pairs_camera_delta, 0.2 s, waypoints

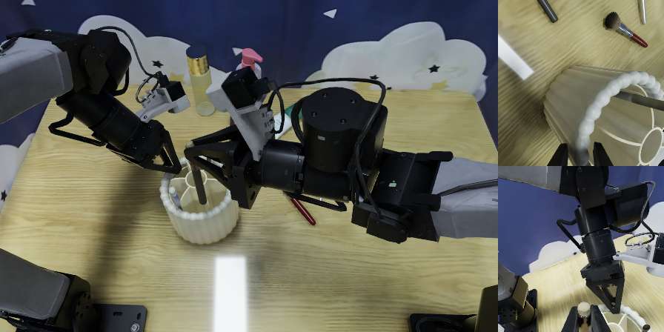R -66 -20 442, -93 -17 33, 36 -66 66, 12. L -133 -1 592, 54 53 65, 69 17 -71, 24. Camera 616, -1 -53 -85

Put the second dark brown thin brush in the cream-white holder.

R: position x=-11 y=-11 z=-33 rotation rx=+9.3 ry=-3.0 rz=+3.3 grip=-4 | L: position x=-1 y=+1 z=+2 rotation rx=-0.4 ry=-0.4 rz=+0.3 grip=-4
